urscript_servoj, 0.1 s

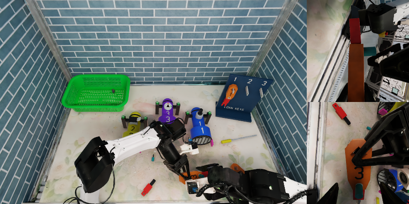R joints 76 42 47 -62 17 -31, 94 -133 176, 41 44 -80, 87 8 48, 66. L joints -54 109 85 -58 57 -9, 103 -83 159, -64 -55 -54, -41 -34 84, 18. Camera -106 45 886, 63 0 -78, -1 -100 0
servoj([1.3249, 0.7262, 0.8126, -1.0772, 0.3004, -0.5349]) # right
rq_move(78) # right
servoj([-0.9339, 1.8967, 1.4784, -1.0075, 1.0009, -0.1608]) # left
rq_move(207) # left

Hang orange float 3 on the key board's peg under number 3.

servoj([1.2845, 0.7520, 0.7779, -1.0087, 0.2604, -0.5664]) # right
rq_move(81) # right
rq_move(255) # left
